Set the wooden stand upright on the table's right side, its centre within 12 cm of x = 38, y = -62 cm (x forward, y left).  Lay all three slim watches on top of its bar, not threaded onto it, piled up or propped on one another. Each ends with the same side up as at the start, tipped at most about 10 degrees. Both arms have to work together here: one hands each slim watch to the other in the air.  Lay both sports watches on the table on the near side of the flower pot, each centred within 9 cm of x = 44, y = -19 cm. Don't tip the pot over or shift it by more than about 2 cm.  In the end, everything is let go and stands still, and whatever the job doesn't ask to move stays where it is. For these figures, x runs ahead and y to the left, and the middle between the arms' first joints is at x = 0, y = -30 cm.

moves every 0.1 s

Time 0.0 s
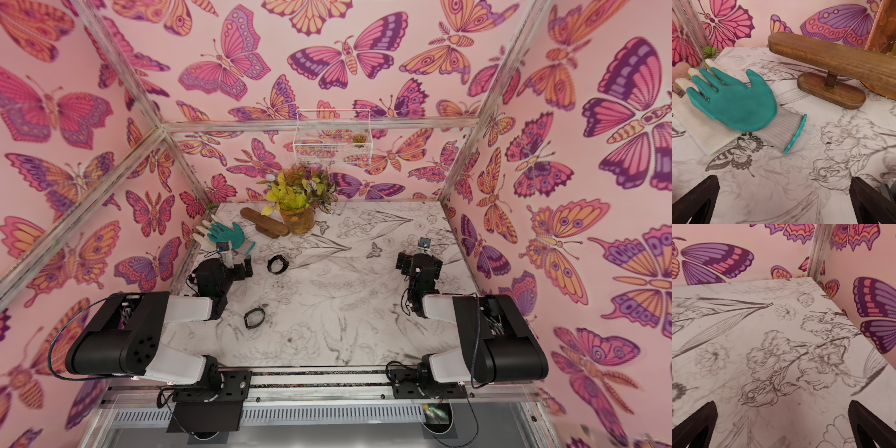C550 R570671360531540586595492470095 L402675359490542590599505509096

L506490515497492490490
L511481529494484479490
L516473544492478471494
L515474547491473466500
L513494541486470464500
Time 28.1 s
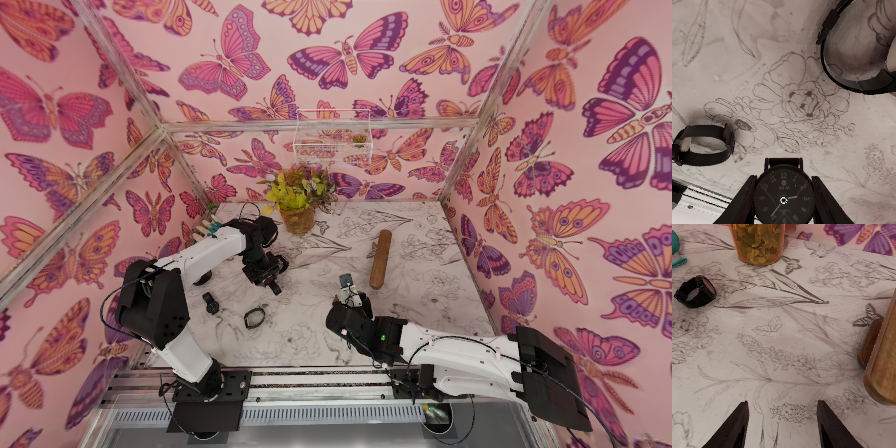C550 R500662317477556579595497530050 L441673333507599489578501562040

R463498494508506504500 L561491503500541500490
R463500493507505504500 L557492501500533500490
R463500492507505503500 L553492500500525501490
R462500492507504503500 L546493498500515501490
R462501492507504503500 L543493497500507501490
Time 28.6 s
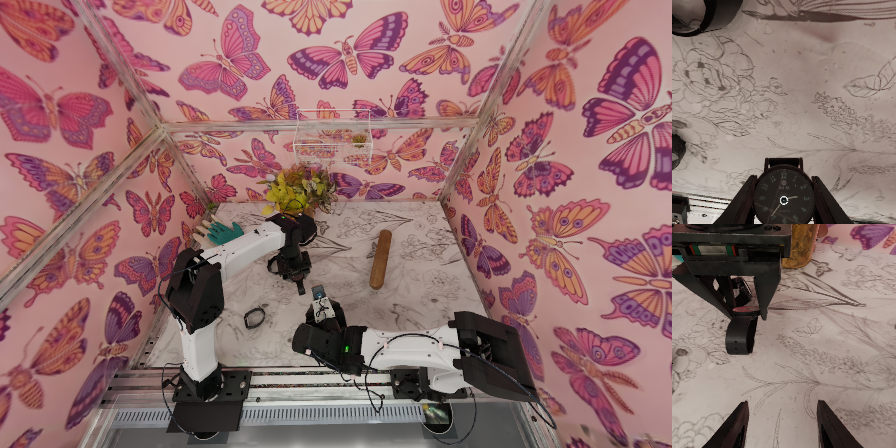C550 R481665311473553580594498533050 L465673335504599488596500529040

R477500497506505502500 L526493497
R492498502506506501500 L512493498
R504495505506506500500 L502494498
R506495505505506500500 L500494499
R506496505505505499500 L501494500
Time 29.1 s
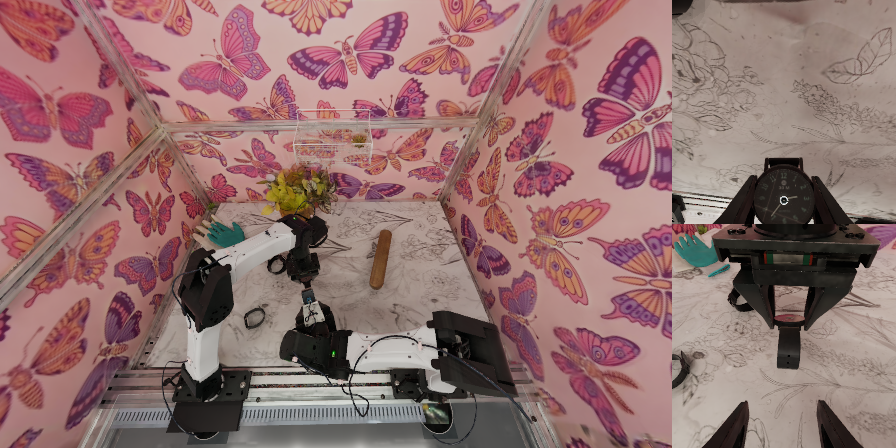C550 R476665310472552581595500532050 L470673334503599487597501526040

R506497504505505499500 L501494500
R506497504505504499500 L501494500
R506497504505504499500 L501494500
R506497504504504499500 L501494500
R507498504504504498500 L501494501
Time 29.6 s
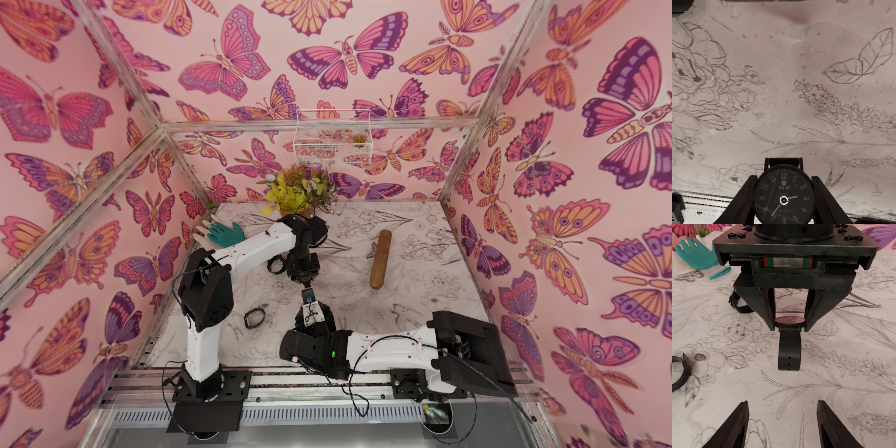C550 R476665310472551581595501532050 L470672334502599487596501526040

R507498504504504498500 L501494501
R507498504504504498500 L501496501
R507498504504504498500 L501497500
R507498504504504498500 L501497500
R507498504504504498500 L501497500
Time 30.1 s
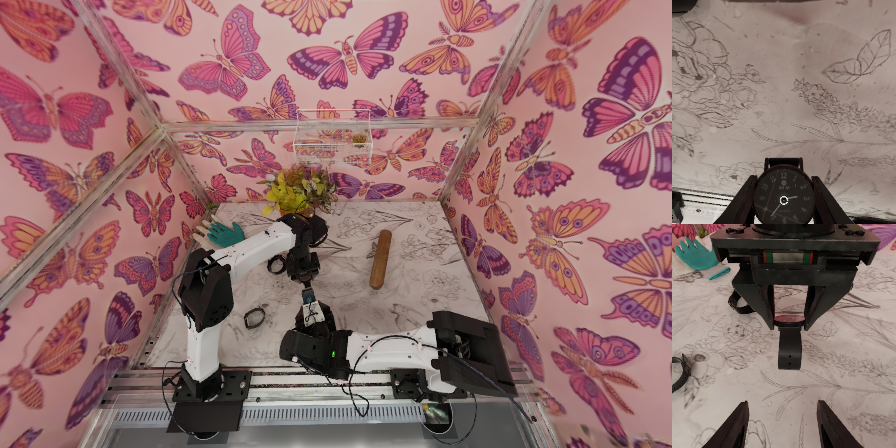C550 R476665311473551582595501531050 L470672334502599487596501527040

R506499503504504498500 L501498501
R505500502503503498500 L501498501
R504501501502502498500 L501498501
R503502500 L501498500
R502503500 L501498501
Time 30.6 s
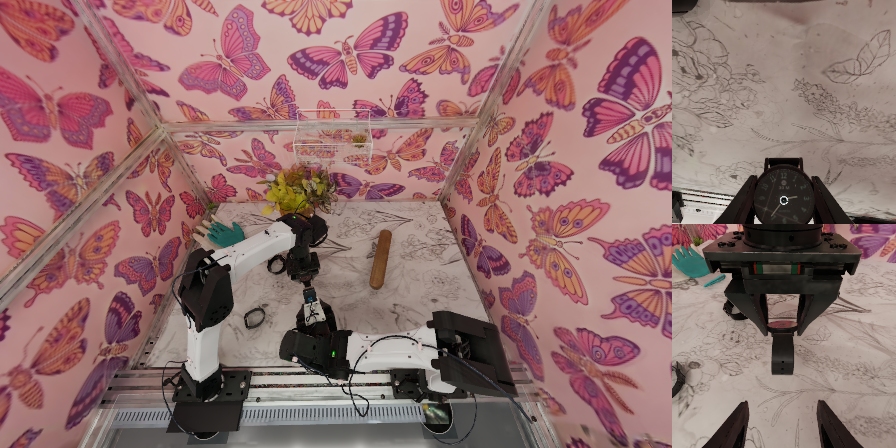C550 R477663311475548584596500529050 L470672334502599487596501527040

R502503499
R502503499 L501498501
R502503499
R502504499
R502504499
R501504499
R501503500
R501503500
R501503500
R501503500
R499506509
R496509518
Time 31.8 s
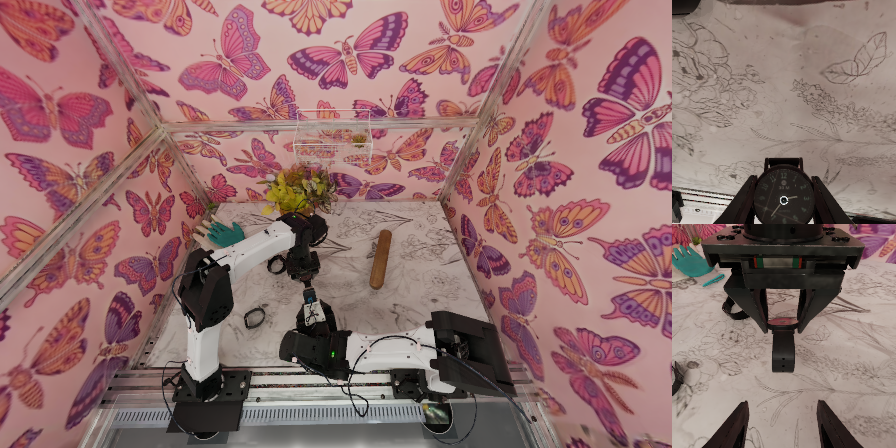C550 R477664311475548584596499529050 L470671334503599488596501528040

R496509516
R494509519
R492508517
R491509518499497500500
R492507513498497499500
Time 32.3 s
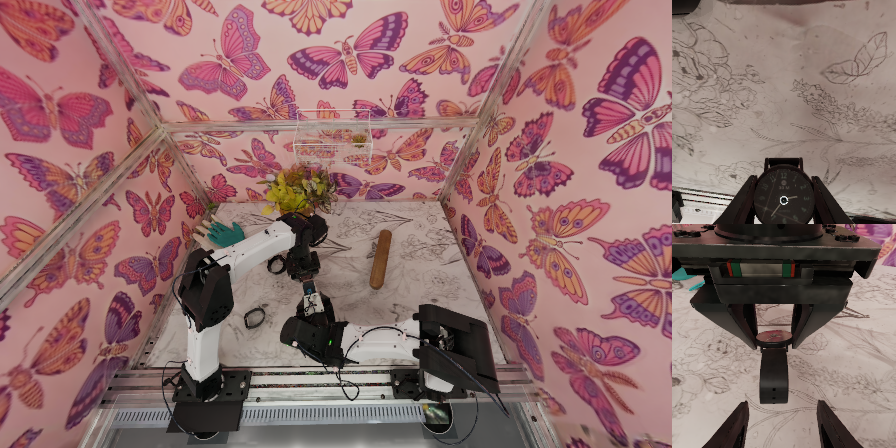C550 R476667319478547586597498526050 L470671334503599488596501528040

R492506510498497500500
R491505509498497500500
R491505510499497501500
R491504511499497501500
R491504510499497501500
